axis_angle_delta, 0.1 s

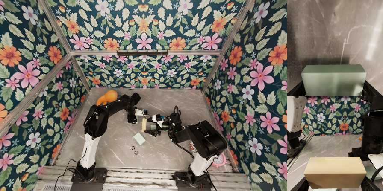R 261 -33 155, 4 100 -5, 100 -4 -2, 76. L 381 72 38, 4 -8 -100, -100 -9 -4, 81. Camera -103 -46 853, 67 5 -74, 4 -100 -3

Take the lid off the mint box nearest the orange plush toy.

right gripper: 7.4
left position: -1.2 0.8 -1.7; rotation: 0.53 0.85 0.03 3.6; gripper: 7.9
